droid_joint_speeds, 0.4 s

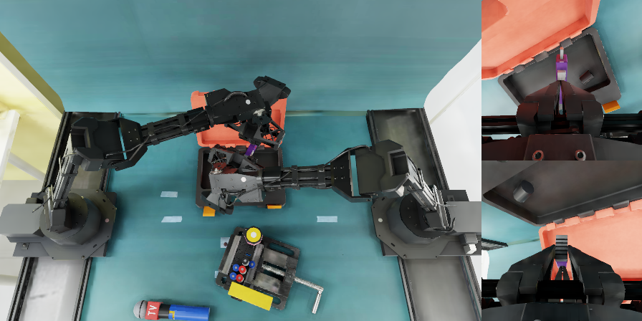R joints -4 38 -21 -40 92 -59, 165 -12 114, 63 -30 -71, 47 88 4, 16. L joints 19 36 -36 7 86 -44, 200 -31 142, 13 -1 -99, -46 -89 -6, 0. Camera -202 -7 873, 42 1 -91, 0 -100 -2

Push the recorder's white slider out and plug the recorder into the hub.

[0.00, 0.00, 0.00, 0.00, 0.00, 0.00, 1.00, -0.01, -0.02, 0.03, 0.00, -0.01, -0.01, 1.00]
